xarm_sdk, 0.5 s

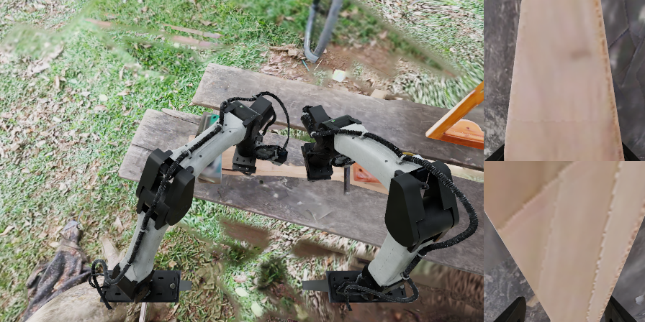R 330 -179 43, 0 2 -100, -100 -10 0, 65. L 352 9 52, -4 -14 -99, -97 23 1, 73. Camera 4 40 835, 41 -1 -91, 0 -100 1
right.set_servo_cartesian([329.6, -179.4, 42.5, -179.8, 1.3, -84.5])
right.set_gripper_position(583)
left.set_servo_cartesian([351.9, 8.5, 51.6, 179.3, -8.3, -103.0])
left.set_gripper_position(657)

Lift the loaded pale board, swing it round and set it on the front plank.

right.set_servo_cartesian([299.1, -186.8, 19.6, -182.3, -1.2, -91.4])
right.set_gripper_position(216)
left.set_servo_cartesian([341.1, -8.0, 20.9, 178.2, -14.3, -108.5])
left.set_gripper_position(292)
